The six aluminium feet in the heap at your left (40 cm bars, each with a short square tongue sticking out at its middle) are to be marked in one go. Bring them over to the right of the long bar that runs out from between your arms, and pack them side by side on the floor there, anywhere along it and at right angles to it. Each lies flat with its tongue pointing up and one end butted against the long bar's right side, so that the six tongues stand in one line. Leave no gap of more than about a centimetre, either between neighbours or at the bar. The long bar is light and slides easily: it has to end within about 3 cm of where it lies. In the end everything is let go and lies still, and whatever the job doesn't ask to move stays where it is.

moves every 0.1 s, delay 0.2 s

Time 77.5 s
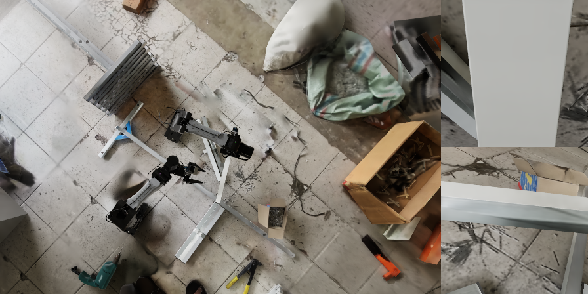C587 R475803226595514473478471407059 L505811251493598482596502472024

R502485513499498486500 L484475475494497501490
R500486505501499490500 L490479485495497500490
R500489501502500493500 L494482491496497499490
R499492498502500496500 L496484495496497499490
R499497499 L497485495497498499490
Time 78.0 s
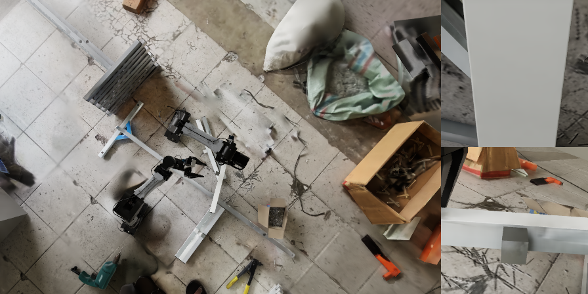C587 R476800231597502475477472407059 L501808245491597479596503472024

L497485495496498498490
L498485495497499498490
L498487496497499498490
R499502499 L499491497
R499504499 L499497499
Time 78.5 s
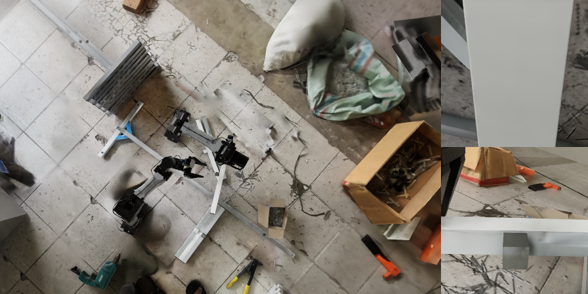C587 R476798231597500475476474407059 L501804244493597477596501473024

R500504499
R500503500
R500502500
R500502500
hold
